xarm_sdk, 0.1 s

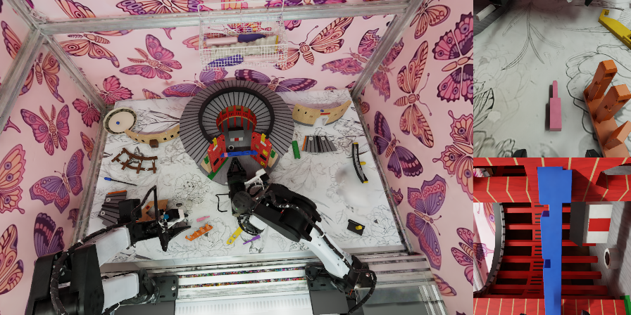R 393 -1 80, 100 3 2, 2 1 -100, 32. L 197 182 40, 24 -83 -50, -96 -27 0, 36. Camera 25 7 869, 44 -2 -90, -6 -100 -1
right.set_servo_cartesian([393.4, -1.3, 79.9, -88.7, 0.6, -88.4])
right.set_gripper_position(299)
left.set_servo_cartesian([196.9, 181.6, 39.6, 179.6, -60.0, -73.8])
left.set_gripper_position(330)

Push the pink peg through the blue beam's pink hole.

right.set_servo_cartesian([393.4, -1.3, 80.0, -88.6, 0.7, -88.4])
right.set_gripper_position(311)
left.set_servo_cartesian([202.8, 176.1, 36.7, 181.2, -59.6, -75.2])
left.set_gripper_position(333)
